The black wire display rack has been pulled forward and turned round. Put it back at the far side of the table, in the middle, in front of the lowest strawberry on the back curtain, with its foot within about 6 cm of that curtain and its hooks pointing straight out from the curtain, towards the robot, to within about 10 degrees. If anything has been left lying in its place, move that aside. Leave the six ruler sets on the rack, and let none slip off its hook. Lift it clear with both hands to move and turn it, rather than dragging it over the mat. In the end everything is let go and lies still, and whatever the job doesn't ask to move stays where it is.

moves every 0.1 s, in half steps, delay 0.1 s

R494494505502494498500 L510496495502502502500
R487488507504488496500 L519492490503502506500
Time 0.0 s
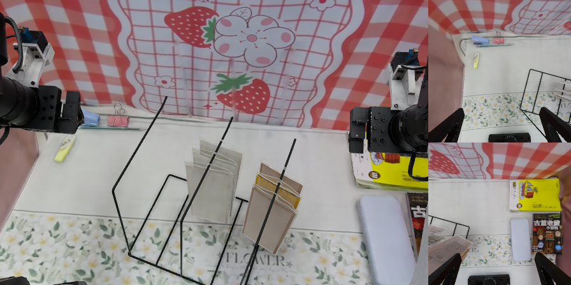C556 R572626338504589545600500492095 L435625348505589546600499491095

R471480515507476491500 L540488480505506510500
R462470521511466487500 L555484469507508513500
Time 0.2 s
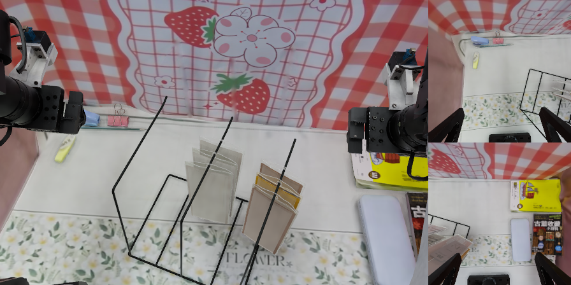C556 R570626338503589545600499496095 L438625348504589546599501488095

R452466524513458483500 L565476458513508515500
R450464526514452481500 L562472454517504515500
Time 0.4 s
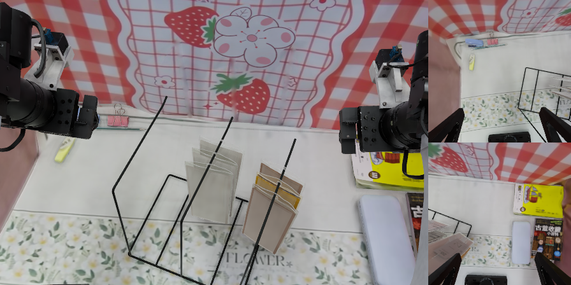C556 R567625339501589546600497504095 L444624346505588547599504483095

R448470527512450479500 L558472453521502508500
R448472527512450479500 L552474455522500504500
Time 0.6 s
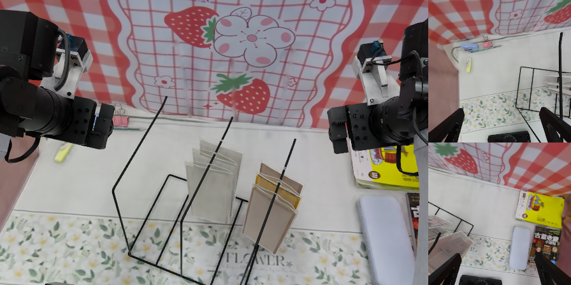C556 R561622341498587549598492519095 L453621341505585552597508477095

R446474525512450479460 L548478456522500500460
R446472523514450481460 L548480456522502496460
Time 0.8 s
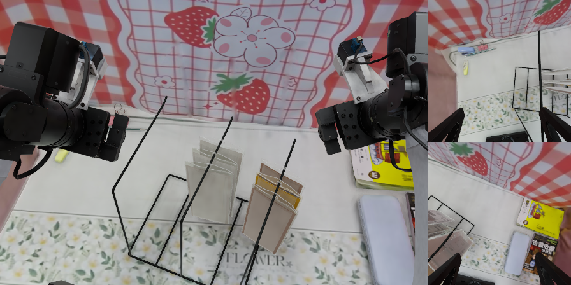C556 R557622342496587550595488529085 L457620338506583555596510474085

R444470521514448481470 L546484456521504492470
R442470521514448481490 L544488456521504490490
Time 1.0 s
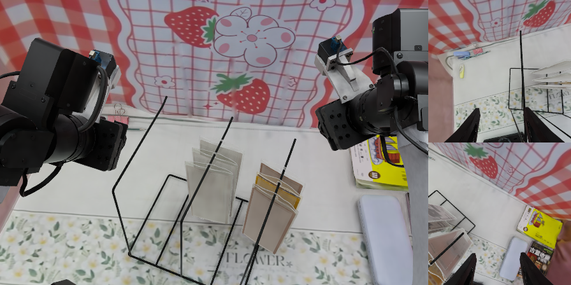C556 R553620343492586551590484541054 L462619334510580559595510470053

R440470521516448480495 L544490458519506488495
R437474520516448480500 L545490460519506488500
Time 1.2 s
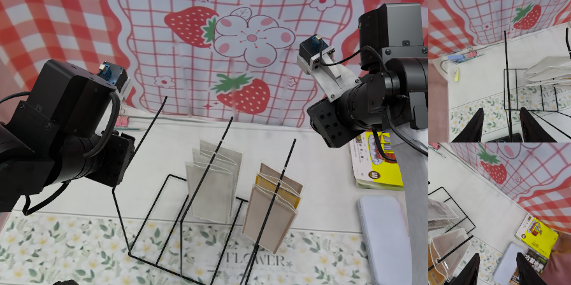C556 R546619345488585552581478555048 L469619328517577562593509464046

R437474520516448480500 L545490464519508486500
R437472520516448480500 L545492466519508486500
